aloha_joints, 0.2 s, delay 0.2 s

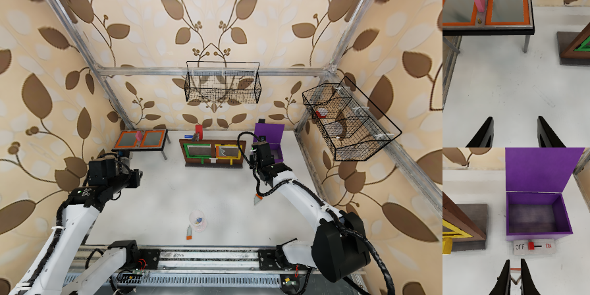R joints 19 81 58 -21 23 12, 392 -237 173, 75 -14 -64, -9 -99 11, 10. L joints 3 55 50 -41 2 2, 288 318 199, 71 0 -71, 0 -100 0, 45. Camera -55 -54 801, 63 0 -78, 0 -100 0
[0.055, 0.958, 0.876, -0.712, 0.038, 0.030, 0.46, 0.338, 1.410, 1.012, -0.373, 0.396, 0.217, 0.10]

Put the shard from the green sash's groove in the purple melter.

[0.055, 0.958, 0.876, -0.712, 0.038, 0.030, 0.47, 0.129, 1.574, 1.187, -0.432, 0.177, 0.092, 0.07]
